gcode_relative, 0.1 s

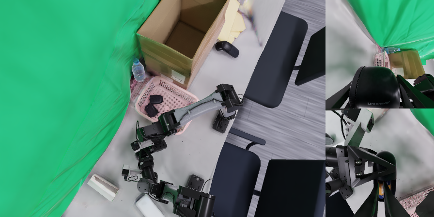R 268 113 145, 11 44 -89, 77 -61 -20, 12. L 305 150 104, 69 -69 -21, -1 -30 95, 76. Camera 171 189 1200, 12 -25 -96, -90 -44 0

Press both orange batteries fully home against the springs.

T1 G91 G1 X-0.3 Y-0.1 Z-4.9 A0.0 B0.0 C0.0 S11.3
T2 G91 G1 X0.0 Y0.0 Z0.0 A0.0 B0.0 C0.0 S34.9
